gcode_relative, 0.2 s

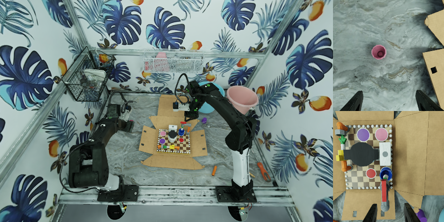R 376 -55 193, 3 29 -96, 100 -7 1, 37. L 362 309 123, 54 -12 -83, -29 -96 -5, 70. Camera -135 84 854, 64 -2 -76, 0 -100 3

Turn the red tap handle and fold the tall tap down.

T1 G91 G1 X0.0 Y0.0 Z0.0 A0.0 B0.0 C0.0 S36.5
T2 G91 G1 X7.3 Y6.5 Z-18.6 A-0.8 B0.1 C0.5 S71.0
